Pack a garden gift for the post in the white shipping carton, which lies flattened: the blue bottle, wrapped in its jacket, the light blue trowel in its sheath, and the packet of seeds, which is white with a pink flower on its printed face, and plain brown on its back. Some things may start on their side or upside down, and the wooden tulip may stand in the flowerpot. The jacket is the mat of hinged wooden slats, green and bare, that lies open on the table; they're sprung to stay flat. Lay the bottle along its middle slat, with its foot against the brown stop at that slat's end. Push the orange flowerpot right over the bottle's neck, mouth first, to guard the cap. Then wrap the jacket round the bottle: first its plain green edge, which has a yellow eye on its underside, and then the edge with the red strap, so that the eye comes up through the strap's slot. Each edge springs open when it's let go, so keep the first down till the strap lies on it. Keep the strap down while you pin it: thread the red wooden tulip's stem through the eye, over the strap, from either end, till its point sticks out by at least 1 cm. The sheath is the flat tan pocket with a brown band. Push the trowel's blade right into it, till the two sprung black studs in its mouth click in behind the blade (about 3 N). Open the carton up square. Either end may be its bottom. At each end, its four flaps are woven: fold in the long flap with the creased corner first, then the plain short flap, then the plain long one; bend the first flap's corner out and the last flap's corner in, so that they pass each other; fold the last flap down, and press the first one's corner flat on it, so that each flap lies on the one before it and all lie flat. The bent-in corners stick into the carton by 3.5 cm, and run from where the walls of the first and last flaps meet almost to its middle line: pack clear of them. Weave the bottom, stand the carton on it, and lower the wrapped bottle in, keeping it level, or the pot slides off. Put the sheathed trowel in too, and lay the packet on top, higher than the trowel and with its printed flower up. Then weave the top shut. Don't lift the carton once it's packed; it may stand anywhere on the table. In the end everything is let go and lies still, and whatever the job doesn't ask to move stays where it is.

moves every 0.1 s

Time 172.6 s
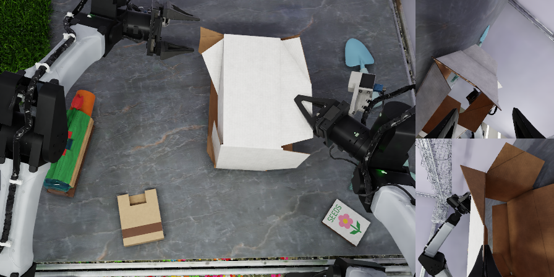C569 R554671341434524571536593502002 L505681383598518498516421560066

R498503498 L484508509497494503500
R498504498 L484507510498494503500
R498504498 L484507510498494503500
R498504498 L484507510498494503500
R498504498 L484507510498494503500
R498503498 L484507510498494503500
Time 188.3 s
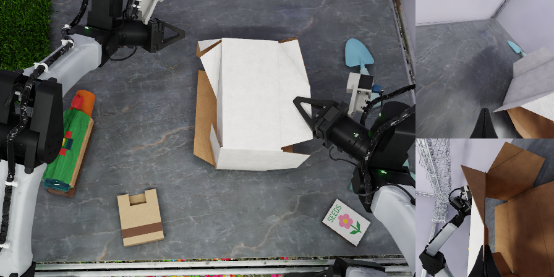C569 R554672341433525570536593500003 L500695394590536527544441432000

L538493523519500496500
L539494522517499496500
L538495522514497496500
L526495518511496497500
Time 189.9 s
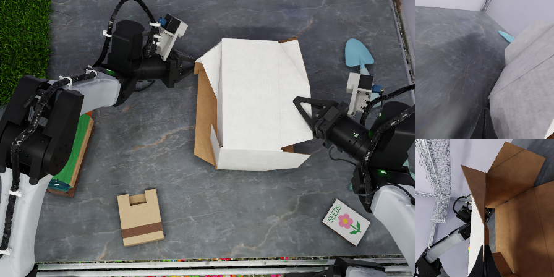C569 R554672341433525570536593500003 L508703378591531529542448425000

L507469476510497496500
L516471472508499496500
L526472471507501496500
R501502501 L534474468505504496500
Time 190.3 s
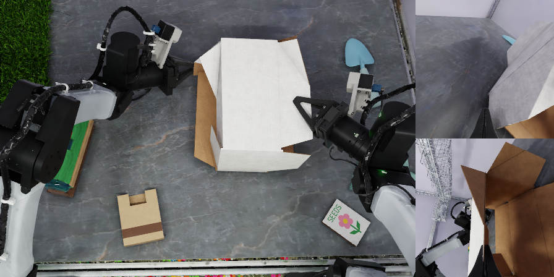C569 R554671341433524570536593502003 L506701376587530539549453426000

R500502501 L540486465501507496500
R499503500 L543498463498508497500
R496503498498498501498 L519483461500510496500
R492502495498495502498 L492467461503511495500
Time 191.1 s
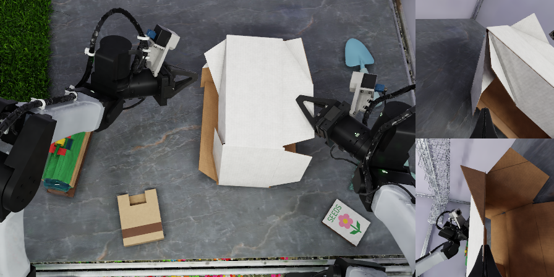C569 R555672342436526572539592502003 L505686362591528531541451423000

R493499496498497504498 L488435490504503498500
R493499496498497504498 L502456500500500501500
R494499496497497504498 L518466511500497501500
R494499496497497504498 L521479513501496501500
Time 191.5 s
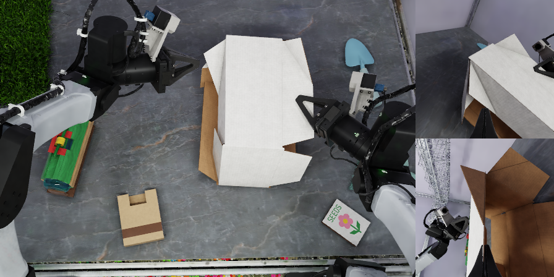C569 R555672342436526572539592502003 L507674362592527529539451422000

R495499497497498503498 L521491510501496500500
R495499497497498503498 L518501511502496500500
R495499497497498503498 L506513517502497499500
R495499497497498503498 L497517521504498499500
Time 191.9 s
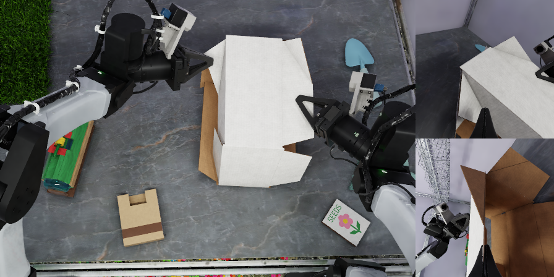C569 R555672342436526572539592502003 L513676364592528528539451422000

R495499497497498503498 L497520523504498498500
R495500497497498503498 L501520523505497498500
R496499497498498503498 L508512518506497498500
R496497498500497503498 L513506512506496498500
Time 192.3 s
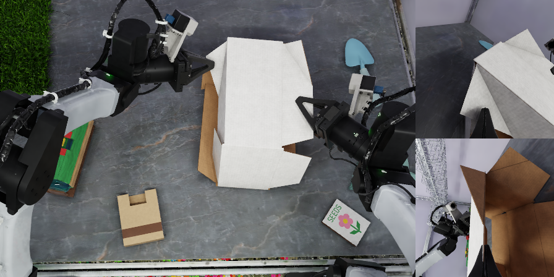C569 R556674342437528572538592498002 L514684367592527527537450422000

R494494497502496502498 L514502508504495499500
R494494497502495502498 L517504505503494499500
R493494496502495502498 L514505503501495500500
R493494496502495502498 L513509502499495501500
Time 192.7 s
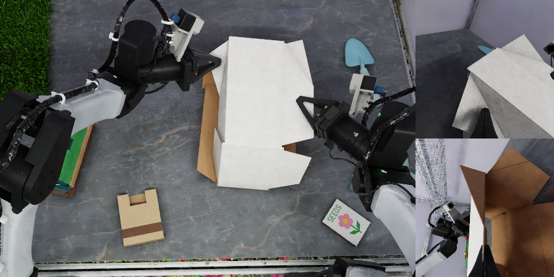C569 R556674342438528573538592497002 L518683368593524529538453420000

R492493496502495502498 L511514501496496503500
R492493496502494502498 L510516501495496503500
R492493496502494503498 L510518500495496504500
R492493495502494503498 L505514499496497503500
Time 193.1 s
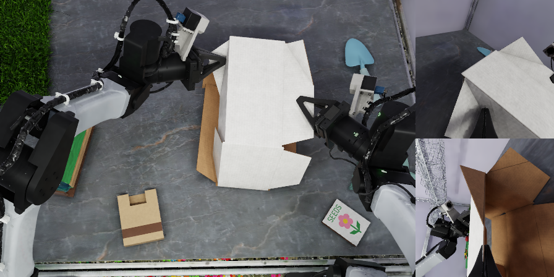C569 R556674342438528573539592497002 L520682368592524530538453420000

R492493495502494503498 L501511498497498502500
R492493495502494503498 L501511498497498502500
R491493495502494503498 L501511498497498502500
R492493495502494503498 L501512499497497502500
R492493495502494503498 L501512499497497502500
R492493495502494503498 L501512499497497502500
R492493495502494503498 L501511499497497502500
R492493495502494503498 L501512499497497502500
R492493495502494503498 L501511498497498502500
R492493495502494502498 L501511498497498502500
R492493496502494502498 L501511498497498502500
R492494496502494502498 L501511498497498502500
R492493496502494502498 L501511498497498502500
R492493496502494502498 L501511498498498502500
R492493496502494502498 L494504495498499502500
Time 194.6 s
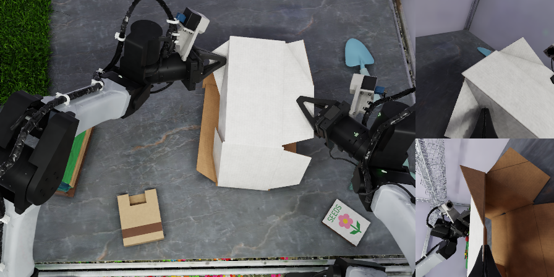C569 R556674342438528573538592497002 L520682368592524530538453420000

R492493496502494502498 L487497492498501502500
R492493496502494502498 L484490491498501502500
R493494496502495502498 L482484491498502501500
R495494498503496501498 L476478492
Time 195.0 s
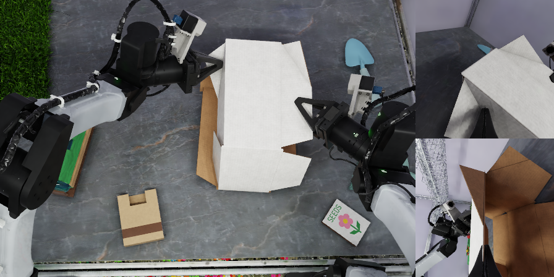C569 R555674342435528571537593498002 L518682366592526530539451422000

R497495499503498500498 L471472491
R499495501 L465466489503502499500
R502496503502502499498 L460460490505501498500
R507497507502505498498 L455463491511500504500
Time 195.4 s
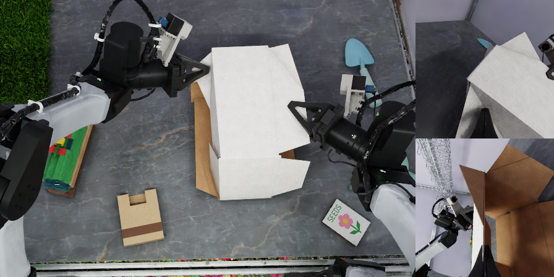C569 R550672338427524564534594503002 L509681362591530528541448425000

R512499510501509497498 L454467489516499509500
R516500513501512497498 L465473476520503513500
R517501515500514497498 L475479467522505515500
R517501515500514497498 L483483471520505513500
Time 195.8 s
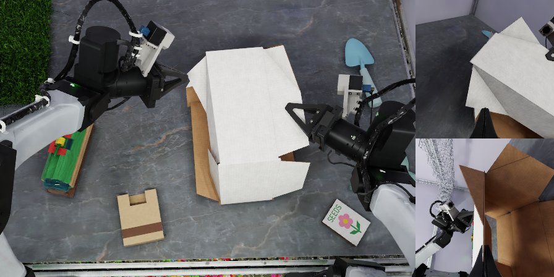C569 R549672337425523561533594505003 L499679354587540531546461420000

R518501516500514496498 L486487469519504512500
R518501516500514496498 L489489466519504512500
R518502516500515496498 L490489465519504512500
R519502516500515496498 L494486467520503511500
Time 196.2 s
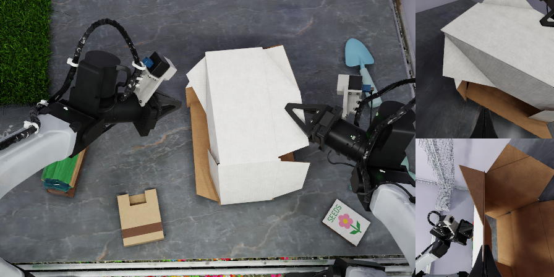C569 R549672337424523561533594505003 L497683341581549531547476415000

R519502516500515496498 L496486468521502511500
R519502516500515496498 L497490466520502511500
R519502516500515496498 L496486480516501507500
R519501516500515496498 L500484483518500506500
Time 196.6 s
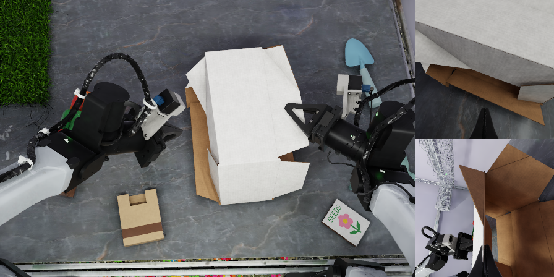C569 R549672337424523561533594505003 L497686328576556533545491411000

R519502516500515496498 L504484480520500506500
R518501515500514496498 L506485474520500506500
R517501515500513496498 L509484474519500506500
R517501515501513496498 L508486480518498505500
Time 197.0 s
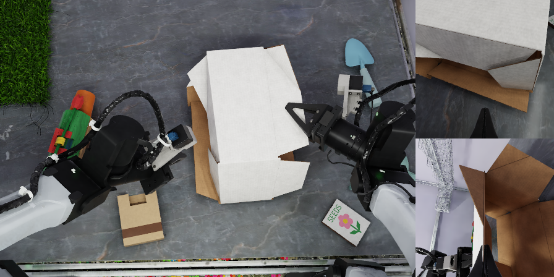C569 R550672338425524562533594504003 L499689317571561535542504409000

R517501514501513496498 L508490479516497506500
R517501514501513496498 L505490486513497504500
R517501514501513496498 L511488490514496504500
R517501514501513496498 L517489490515496505500
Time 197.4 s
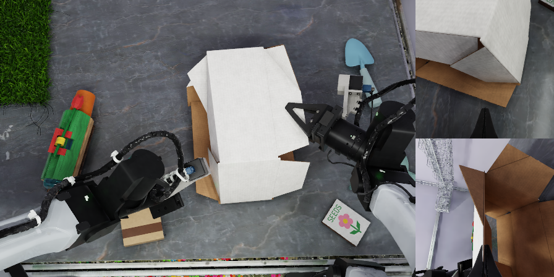C569 R550672338425524562533594504003 L503692306564566541538520410000

R517501514501513496498 L523492485515497507500
R515501513501512496498 L527497485515497508500
R513500512501510497498 L528496490515495509500
R511499510502508497498 L526490496515495506500
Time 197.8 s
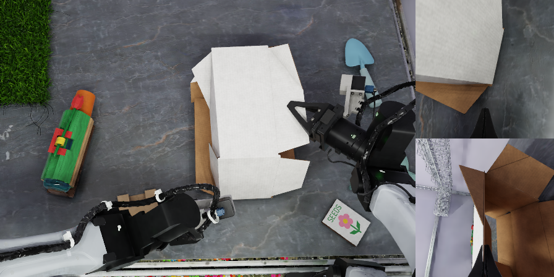C569 R551673339428525565534594501003 L511698295555570546528536411000

R510499509502507497498 L531488501516495506500
R510499508502507497498 L535490506517496508500
R509500508502507497498 L530490509514496506500
R509500508502507497498 L528492516513497506500
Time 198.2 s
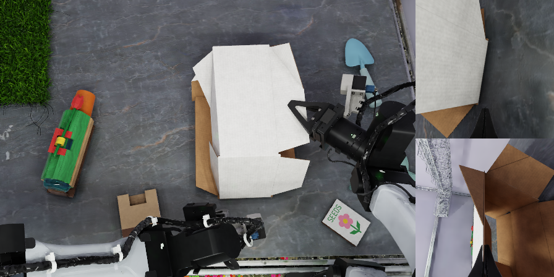C569 R551673339429525566534594501003 L521702292546570554523550416000

R509500508502506497498 L524492522512498505500
R509500507502506497498 L527492523511499504500
R509500507502506497498 L519490518508499501500
R509500507502506497498 L516488518505499497500
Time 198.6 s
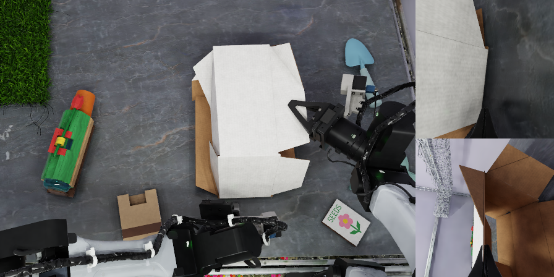C569 R551673339429524566534594501003 L526705296541569560519558420000

R509500507501506497498 L515486518503499494500
R509500507501506497498 L518487520502500492500
R508500507501505497498 L519486519501500491500
R507499506501505497498 L519484520501500490500
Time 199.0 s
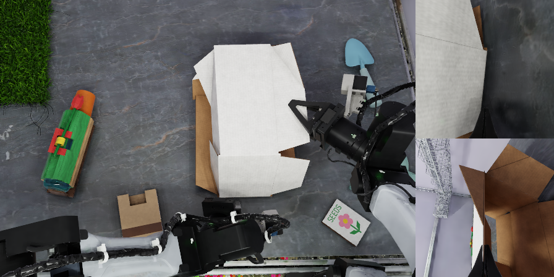C569 R551673339429525566534594501003 L527707298540569560517559421000

R507499506501505497498 L520482517500500489500
R507499506501505497498 L516481513501500490500
R506499505501504498498 L511481510501499492500
R506500505501504498498 L508481508501499493500
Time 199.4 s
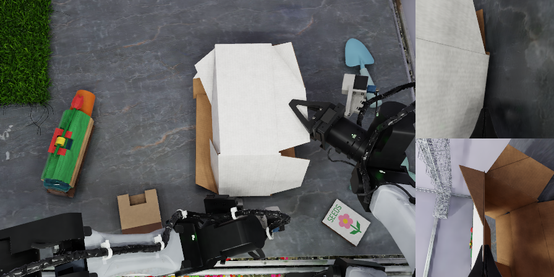C569 R552673340430525567534594501003 L528707299541569560518558421000

R506500505501504498498 L507481508501499493500
R506500505501504498498 L507481508501499493500
R506500505501504498498 L507481509501499493500
R506500505501504498498 L507481509501499493500
R506500505501504498498 L507481509501499493500
R506500506501504498498 L508481508501499493500
R506499505501504498498 L508481508501499493500
R504499504501503498498 L507481508501499493500
R504499503501502498498 L507481508501499493500
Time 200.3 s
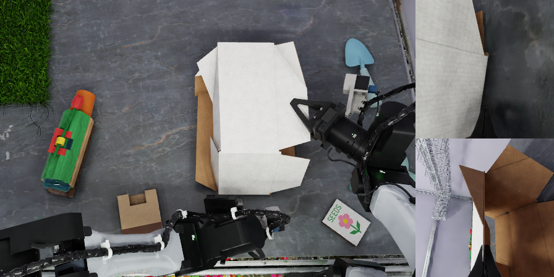C569 R552673340431525568535594500003 L528707299541569560518558421000

R503499503 L507481508501499493500
R503498502 L508481508501499493500
R502498502 L507481508501499493500
R502498502 L508482507501499493500
R502499502 L508482506501500493500
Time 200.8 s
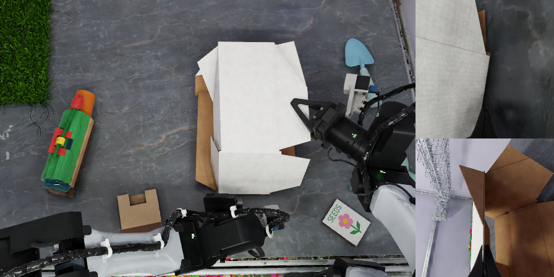C569 R553673340432525568535594500003 L528707300541569560519558421000

R502499502 L508482505501500494500
R502499502 L508482505501500494500
R502499502 L507483505501500494500
R502499502 L507483505501500494500
R502499502 L507483505501500494500
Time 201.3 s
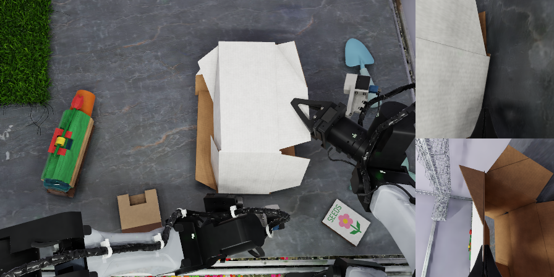C569 R553673340432525569535593500003 L528707300541568560519558421000

R502499502 L508483505501500494500
R501499502 L508483505501500494500
R501498501 L507484505501500494500
R500498501 L507485504501500495500
